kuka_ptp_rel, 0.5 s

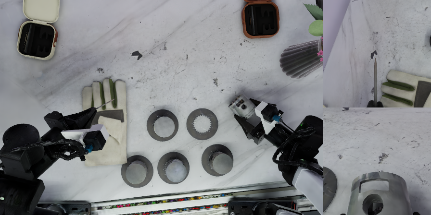R joints -16 92 18 29 -53 -35, 305 -249 40, 63 65 -43, 70 -71 -7, 59. L joints -12 59 42 -19 24 57, 295 164 193, 61 -57 -54, -78 -33 -53, 2. Camera 274 12 865, 5 -2 -100, -1 -100 2

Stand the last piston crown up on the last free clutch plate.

R: PTP_REL {A1 9.94, A2 -9.05, A3 21.69, A4 -49.52, A5 12.47, A6 21.98}
R: GRIP(18.2)
L: GRIP(0.0)
